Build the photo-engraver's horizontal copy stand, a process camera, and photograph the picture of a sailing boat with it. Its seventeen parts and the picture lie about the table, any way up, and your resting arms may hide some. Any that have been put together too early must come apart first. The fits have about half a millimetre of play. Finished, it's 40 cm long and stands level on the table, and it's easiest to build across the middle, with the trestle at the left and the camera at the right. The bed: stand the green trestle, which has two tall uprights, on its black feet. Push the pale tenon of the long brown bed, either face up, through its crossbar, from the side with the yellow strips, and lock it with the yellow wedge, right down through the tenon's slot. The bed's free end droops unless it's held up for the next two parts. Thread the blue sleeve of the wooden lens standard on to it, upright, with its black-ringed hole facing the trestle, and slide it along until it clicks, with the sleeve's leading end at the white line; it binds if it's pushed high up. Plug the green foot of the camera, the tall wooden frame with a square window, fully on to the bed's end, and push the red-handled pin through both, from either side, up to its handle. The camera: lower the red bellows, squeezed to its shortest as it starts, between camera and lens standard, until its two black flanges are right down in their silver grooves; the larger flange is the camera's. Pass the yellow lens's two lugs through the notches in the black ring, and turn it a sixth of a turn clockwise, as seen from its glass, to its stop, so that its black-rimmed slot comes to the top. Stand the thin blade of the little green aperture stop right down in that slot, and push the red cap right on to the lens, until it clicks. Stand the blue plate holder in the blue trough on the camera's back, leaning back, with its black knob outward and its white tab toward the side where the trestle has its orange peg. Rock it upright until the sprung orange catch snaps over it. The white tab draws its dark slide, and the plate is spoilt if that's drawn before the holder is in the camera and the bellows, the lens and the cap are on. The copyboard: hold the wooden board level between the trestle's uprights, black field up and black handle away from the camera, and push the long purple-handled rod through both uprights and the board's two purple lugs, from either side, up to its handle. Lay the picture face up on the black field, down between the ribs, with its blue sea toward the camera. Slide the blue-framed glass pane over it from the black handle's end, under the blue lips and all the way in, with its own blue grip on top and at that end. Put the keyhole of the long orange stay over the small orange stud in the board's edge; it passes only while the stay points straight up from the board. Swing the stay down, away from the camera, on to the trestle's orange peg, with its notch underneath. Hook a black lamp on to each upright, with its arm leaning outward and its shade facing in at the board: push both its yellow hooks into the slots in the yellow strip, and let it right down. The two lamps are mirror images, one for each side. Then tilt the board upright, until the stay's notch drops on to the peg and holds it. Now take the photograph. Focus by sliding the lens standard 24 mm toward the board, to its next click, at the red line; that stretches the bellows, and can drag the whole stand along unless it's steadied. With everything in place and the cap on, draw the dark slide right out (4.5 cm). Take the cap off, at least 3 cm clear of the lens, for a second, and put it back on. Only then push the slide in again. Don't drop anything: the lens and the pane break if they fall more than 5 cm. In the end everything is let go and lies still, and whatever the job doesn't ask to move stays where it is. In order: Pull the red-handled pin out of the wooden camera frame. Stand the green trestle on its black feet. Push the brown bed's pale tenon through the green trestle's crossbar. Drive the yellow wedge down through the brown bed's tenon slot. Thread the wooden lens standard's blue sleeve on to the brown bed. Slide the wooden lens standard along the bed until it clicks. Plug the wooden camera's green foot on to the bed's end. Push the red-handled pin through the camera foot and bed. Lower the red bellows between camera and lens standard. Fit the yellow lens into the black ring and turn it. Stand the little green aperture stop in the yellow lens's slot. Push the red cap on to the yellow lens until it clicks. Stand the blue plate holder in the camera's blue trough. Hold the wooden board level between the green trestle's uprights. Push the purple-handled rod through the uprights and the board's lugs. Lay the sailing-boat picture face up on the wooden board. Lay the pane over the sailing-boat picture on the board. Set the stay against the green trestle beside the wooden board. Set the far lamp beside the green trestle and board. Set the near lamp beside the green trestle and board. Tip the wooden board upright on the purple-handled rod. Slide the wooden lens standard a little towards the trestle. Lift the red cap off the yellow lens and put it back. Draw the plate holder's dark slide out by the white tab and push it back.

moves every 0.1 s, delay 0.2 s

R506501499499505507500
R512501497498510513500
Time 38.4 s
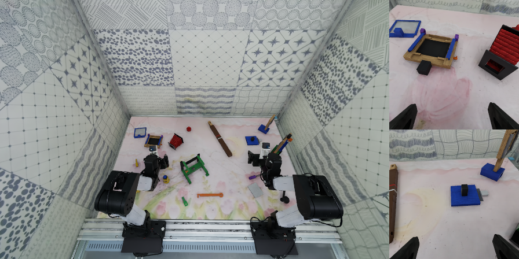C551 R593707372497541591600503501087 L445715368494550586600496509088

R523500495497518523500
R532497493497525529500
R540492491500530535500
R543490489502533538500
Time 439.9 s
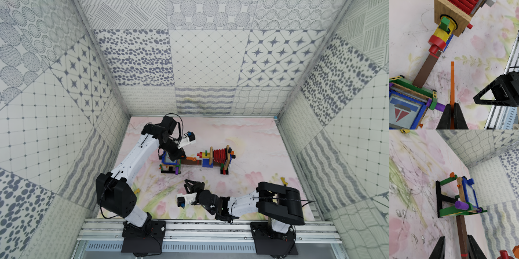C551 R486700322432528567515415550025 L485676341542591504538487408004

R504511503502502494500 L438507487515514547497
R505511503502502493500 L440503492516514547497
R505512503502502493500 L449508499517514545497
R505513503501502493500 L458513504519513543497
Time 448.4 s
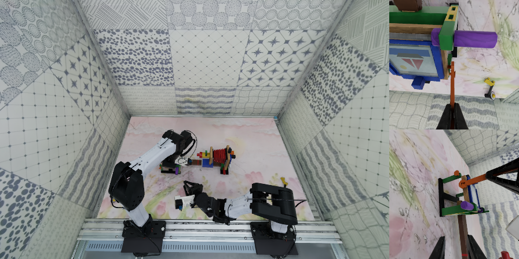C551 R486703322435529570511413547025 L460691344460591510492508401004

L500499505494500500497
L501499506495500500497
L501499506497500500497
L501499504
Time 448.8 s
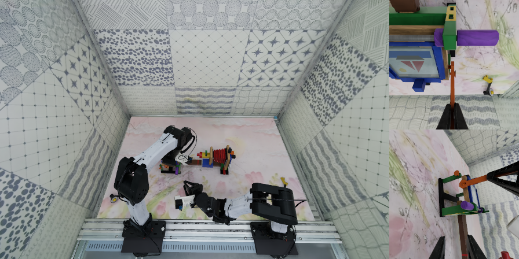C551 R486703322435529570511413547025 L461691346460592504493501400004

hold
hold
hold
L502500502500502495509
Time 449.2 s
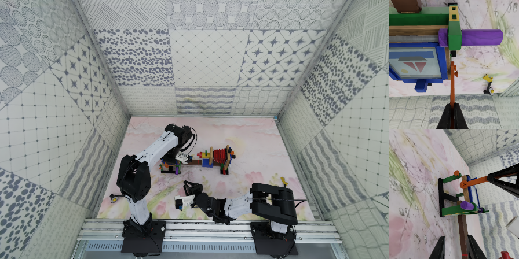C551 R486703322435529570511413547025 L461691347460592502492499400004

L503501503500503490500
L502502503500504484500
L501501502500504479500
L497501502502504474500
L495501502502504471500
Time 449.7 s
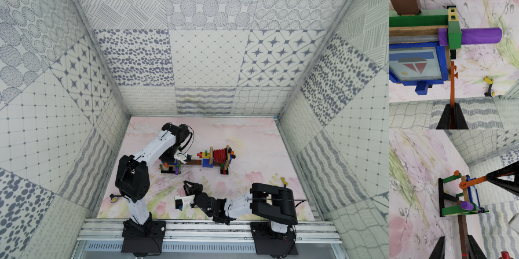C551 R486703322435529570511413547025 L459691347469595500491497400005

L492503503502504473500
L491505503502504476500
L490508503503504480500
L488509503503504482500
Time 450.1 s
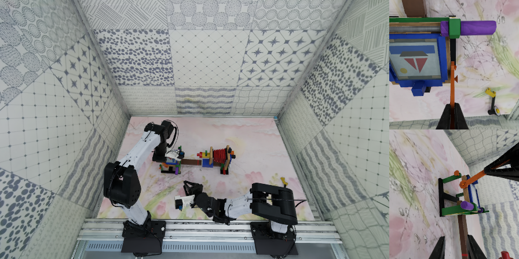C551 R486703322435529570511413547025 L455692347496600498492498400005

L486512503504504484500
L486515503503503485500
L486518502504503486500
L489519502504503485500
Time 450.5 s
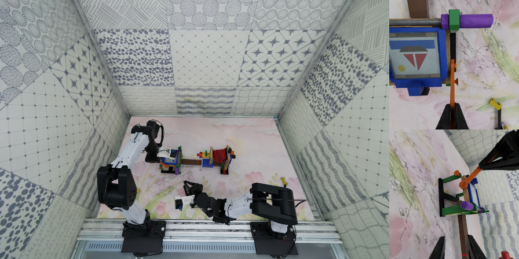C551 R486703322435529570511413547025 L450695347515599498492499400005

L491521501503503486500
L493521500503503486500
L495523500502503488500
L496524500500502489500
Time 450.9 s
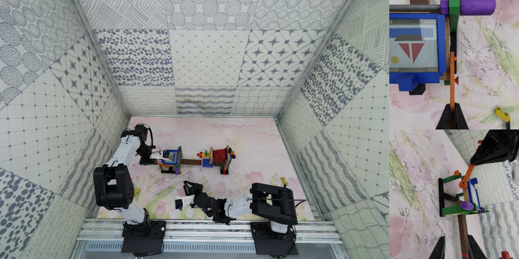C551 R486703322435529570511413547025 L446699347530595500493502400005

L497524500499502491500
L499522499499502492500
L500519498500501494500
L501518498500501495500
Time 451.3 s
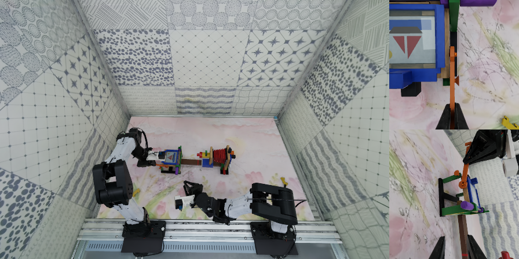C551 R486703322435529570511413547025 L444704347540592499493502400005

L501514497499501497515
L501512497499501498515
L502509497499501499509
L502506498
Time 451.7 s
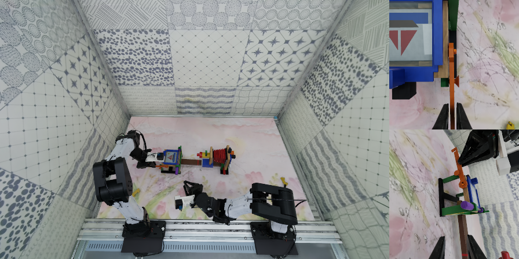C551 R486703322435529570511413547025 L443707347543590497493501400019

L502505498
L502505499
L502505499
L502504499
L502503499
L502501500
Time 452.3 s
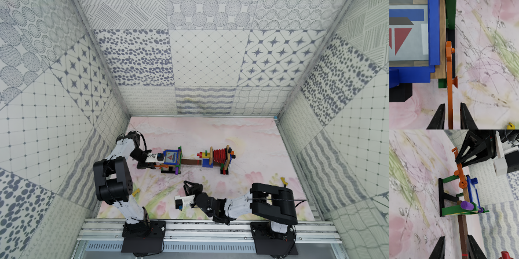C551 R486703322435529570511413547025 L443709346543590497492500400019

hold
hold
hold
hold
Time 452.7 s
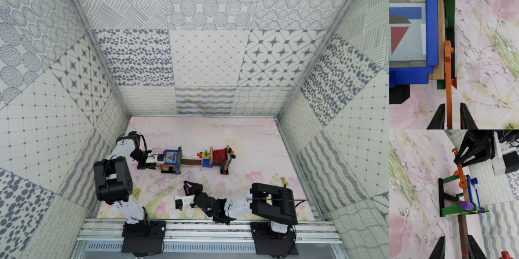C551 R486703322435529570511413547025 L443709346543590497492500400019

hold
L498491496497498500500
L494482491494497501500
L484471493491485508500
L474463497489474515500
L469464499489463521500
L467466499490456525500
L467468497492451526500
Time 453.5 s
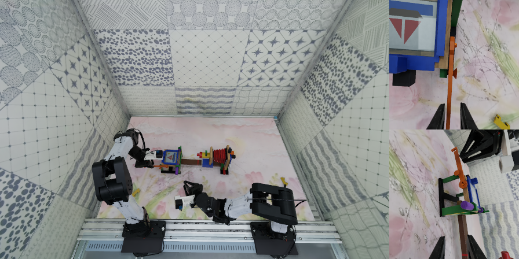C551 R486703322435529570511413547025 L439702347536593496509492401019

L468468497495449526500
L469467497499448525500
L470464498502448525500
L470462498506447524500
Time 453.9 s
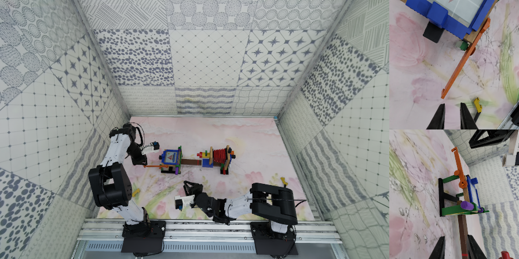C551 R486703322435529570511413547025 L431695346515599500553492416019

L469461499509447524500
L471469491509447525500
L472476485509447526500
L476493470506449529500
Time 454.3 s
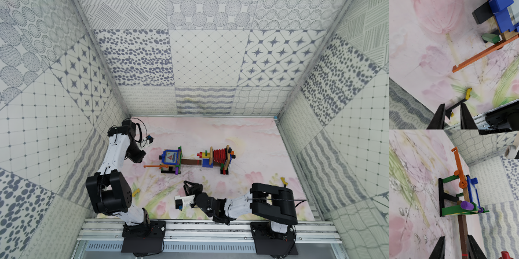C551 R486703322435529570511413547025 L425687345493600505586508449019

L479510457503450531500
L479517448504453535500
L476515449508456538500
L473508453515460541512
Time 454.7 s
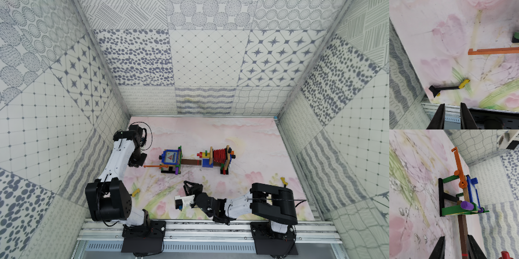C551 R486703322435529570511413547025 L423692333469595493595530488019

L470503457521464543512
L470500462527469544507
L470498466532473544500
L474500478538473538500
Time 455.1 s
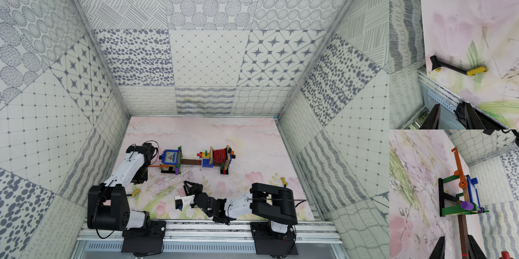C551 R486703322435529570511413547025 L419700315442580482577561519031

L478503488544472531500
L485507504549470522500
L490510513550469514500
L492511520551468510500
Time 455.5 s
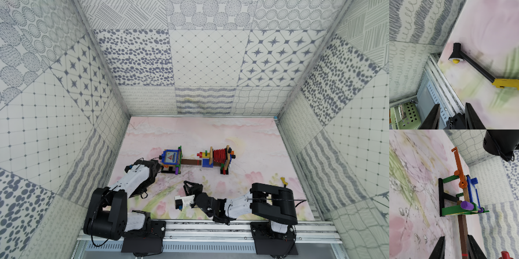C551 R486703322435529570511413547025 L414705306426565483548569554031

L493512521549467508500
L491513518546466507500
L491514516544466506500
L492512513538470505500
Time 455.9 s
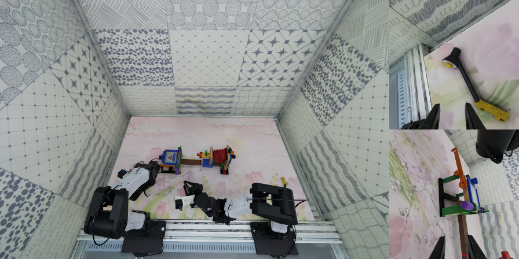C551 R486703322435529570511413547025 L414711311427568488522539589031

L493510511532474505500
L493505508523481505500
L493502504515487505500
L493498502509492505500
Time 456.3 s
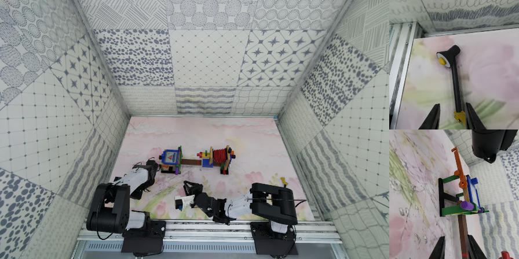C551 R486703322435529570511413547025 L413716313430571490496511599031

L494496501506495505500
L494495501504497505500
L494495500503498504500
L494495500502498504500
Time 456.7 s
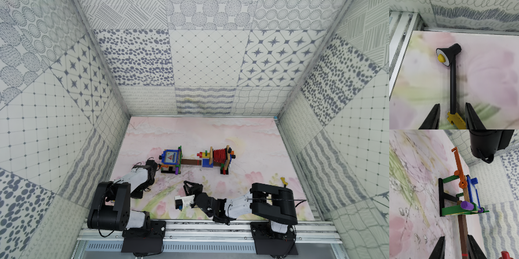C551 R486703322435529570511413547025 L412716314430571490490505599031

L494495500502499504500
L495495501501500504500
L496495501501500504500
L497496500
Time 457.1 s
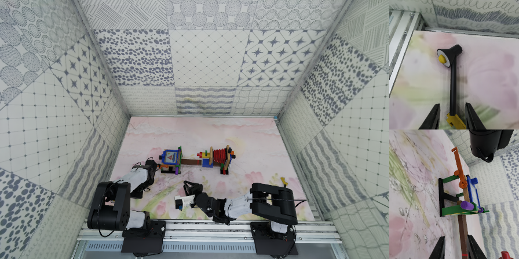C551 R486703322435529570511413547025 L412716314430570490489503599031

L498497500
hold
hold
hold
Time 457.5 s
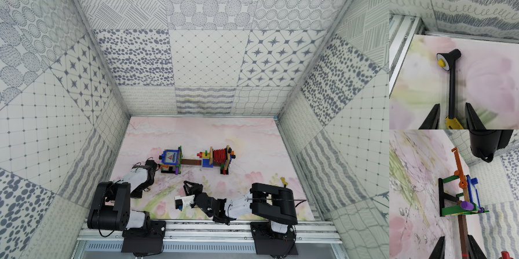C551 R486703322435529570511413547025 L411715314428568490488502599031

hold
L492507505500503500500
L484514509500506500500
L485514510501507500500
L485514512502506501500
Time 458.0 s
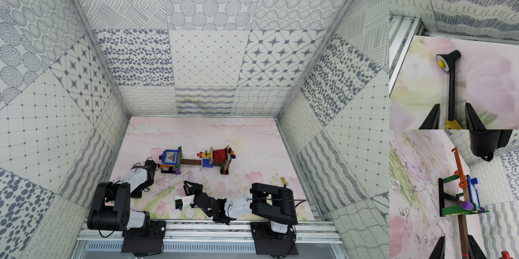C551 R486703322435529570511413547025 L409717313428568489488503599031

L486512513503505501500
L485512510503503501500
L490509509502503501500
L493508507501503500500
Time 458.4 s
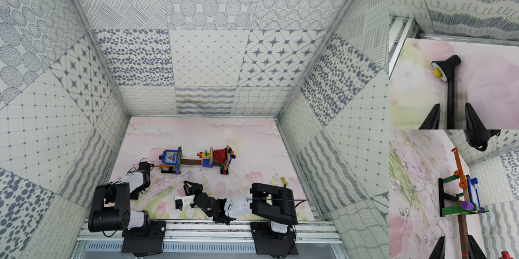C551 R486703322435529570511413547025 L404721313427568492490502599031

L494507505
L493508500499501500500
L494508500
L495508500498501500500
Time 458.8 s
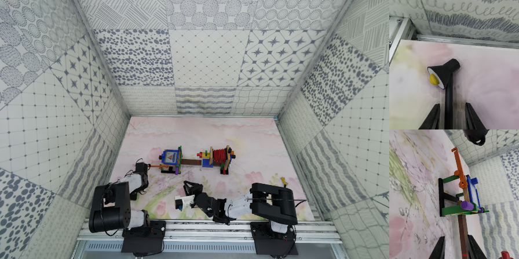C551 R486703322435529570511413547025 L402723313427568492490501600031

L495508500498500500500
L496507500
L497505501
L498503503
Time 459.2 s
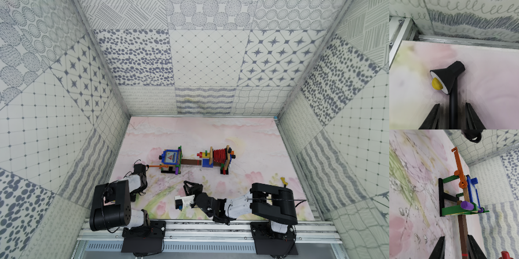C551 R486703322435529570511413547025 L400724312427568490489503599031

L499502504
L499502504
L499502503
L499502503
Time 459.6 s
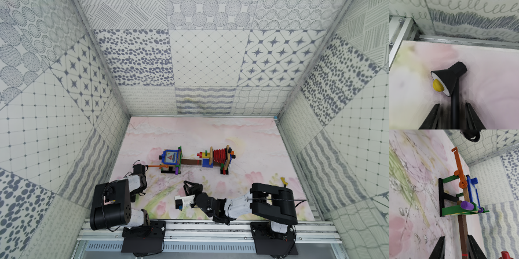C551 R486703322435529570511413547025 L400725312427568490489503599031

L499501502
hold
hold
L500500500500500499469
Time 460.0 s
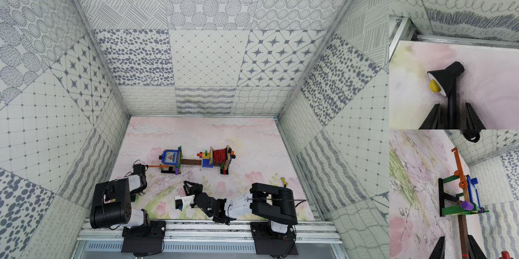C551 R486703322435529570511413547025 L400725313427568491490503599031

L500501499500500499469
L500501499500500499488
L501501500500500499492
L501500501501500499492
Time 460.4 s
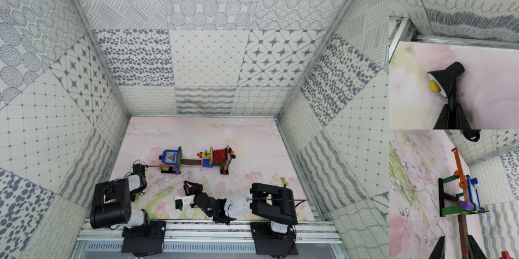C551 R486703322435529570511413547025 L400725312427568490490504599009

L501500501501500499492
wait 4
R498501503492501503500 L501492501499502499492
R496503507485502505500 L502485501498503498492
R493496518475505511500 L501474525504512499492
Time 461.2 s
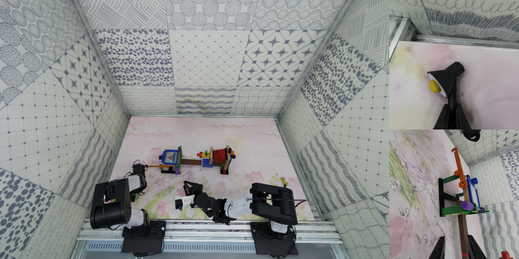C551 R486703322435530570512413548025 L400725312427568491491503599009

R491484529468509517500 L500466549511520500492
R493468538463513522500 L504460569515529502492
R496459539459515526500 L509457579517535504492
R502459536458515526500 L520457581513540506492
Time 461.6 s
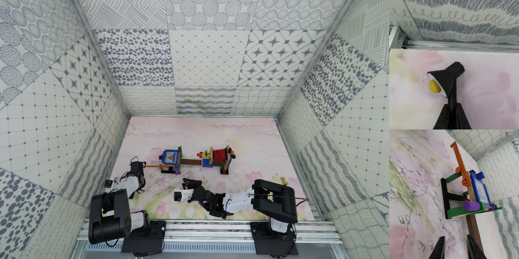C551 R484702330436539566527430567025 L400717321428569506504495600009

R507463532456515526500 L526455582511542508492
R513470527455515524500 L535453580509544510492
R516473524455515524500 L540450577509543511492
R519474520455515523500 L547446572510543514492
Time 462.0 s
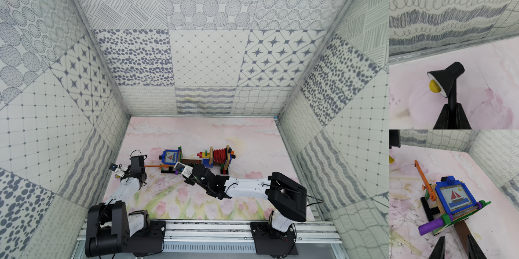C551 R485689344435544562554470579025 L407707341435564540543488590009

R521473517455516523500 L551443569511542515492
R524471513456517523500 L555439563513541517492
R526469511456518523500 L557435558515540518492
R528467508456518523511 L560432552517539519492
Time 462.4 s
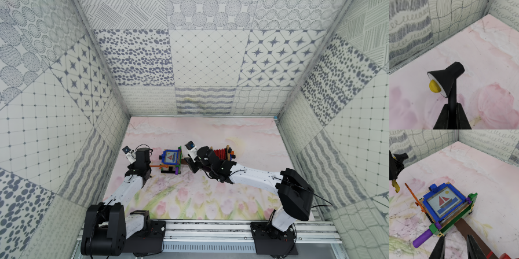C551 R491683353434553554570517569025 L422696358451556567577492563009

R529465506456519522511 L562429547518538520492
R531464502456519522506 L565425540520537521492
R532463499456519521500 L567423535522535522492
R534462495457520521500 L568421527525533523492
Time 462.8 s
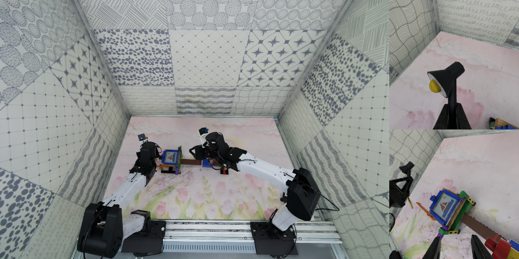C551 R500675358432558545573556538035 L439683369473542587596504528009

R534462493457520520500 L568419521527532523492
R535461489457520520500 L567417514530530524492
R535459487456520520500 L568415508532528524492
R536459484456520520500 L571419500535525525492
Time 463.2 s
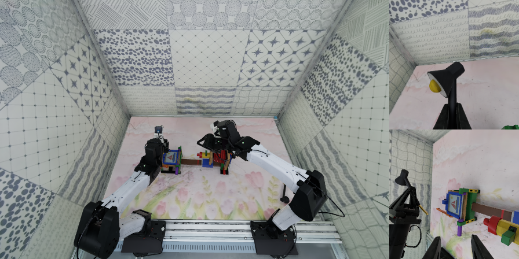C551 R510666360429560537563577495035 L458667375497523597597524498009

R535458481456520520500 L573423494538523525492
R535457477457520520500 L574439484539519525492
R534456476458519519500 L573450477539515524492
R531458477464516517500 L570466466538513522492
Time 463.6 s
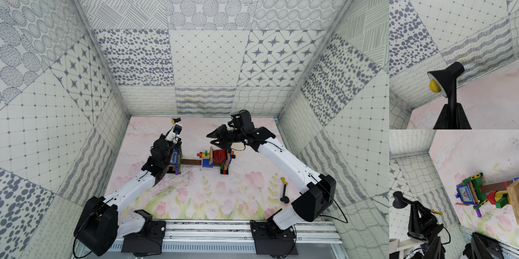C551 R520655359425559530541577451035 L480653374521500598584552483009

R527462479470514515500 L564480459536510520492
R520471481479509511500 L551488458531507515492
R515476485487506508500 L541488460528506511492
R510481488493503505500 L526486468521504505492
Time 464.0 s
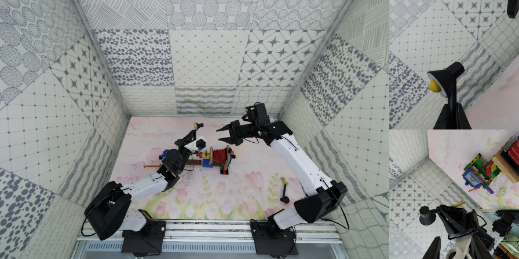C551 R528646356421556527519563424035 L504654363542483589563576485009

R507484490497501503500 L518487476515503501492
R505486490 L509486485511501498492
R505486491 L504487491508501496492
R505487492 L501488494506501495492
